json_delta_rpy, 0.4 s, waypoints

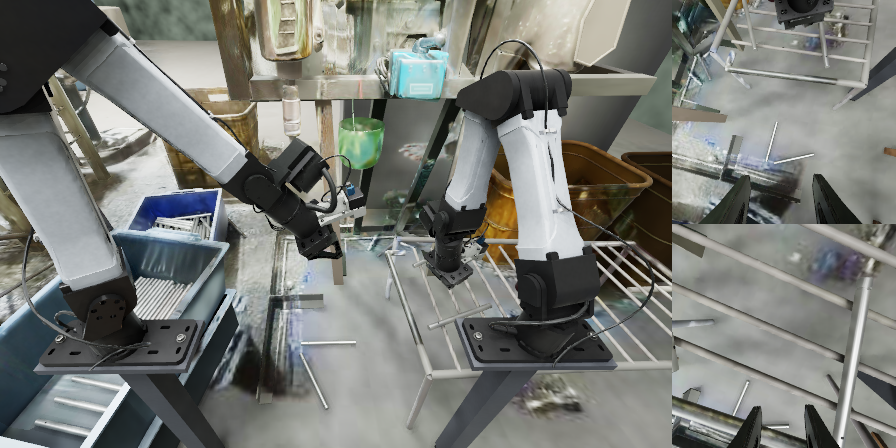R 268 -304 407, 15 -25 -96, -90 -44 -3, 32. L 201 -5 596, 24 -55 -80, -96 -27 -10, 47. Camera -243 0 1000, 79 -2 -62, -1 -100 1

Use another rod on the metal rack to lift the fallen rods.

{"right": {"position": {"x": 79.2, "y": 35.8, "z": 3.1}, "rotation": {"roll": -25.8, "pitch": -11.7, "yaw": 4.2}, "grip": 0.36}, "left": {"position": {"x": -18.0, "y": -94.6, "z": -84.9}, "rotation": {"roll": -5.7, "pitch": -3.2, "yaw": -0.5}, "grip": 0.39}}
